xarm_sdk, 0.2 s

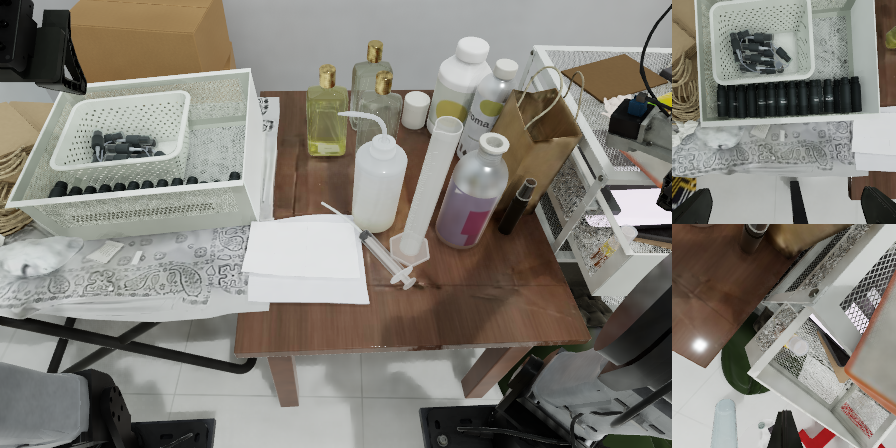R 201 -407 199, 35 -12 -93, 63 -70 33, 0. L 278 273 310, 47 -1 -88, -2 -100 0, 92. Camera -98 -1 554, 62 -5 -78, -5 -100 2
right.set_servo_cartesian([200.7, -407.2, 199.1, 160.6, -9.9, 45.5])
right.set_gripper_position(0)
left.set_servo_cartesian([278.0, 272.7, 310.1, 179.8, -27.9, -1.0])
left.set_gripper_position(850)

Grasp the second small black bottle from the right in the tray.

right.set_servo_cartesian([201.1, -425.7, 170.6, 159.2, -6.0, 54.3])
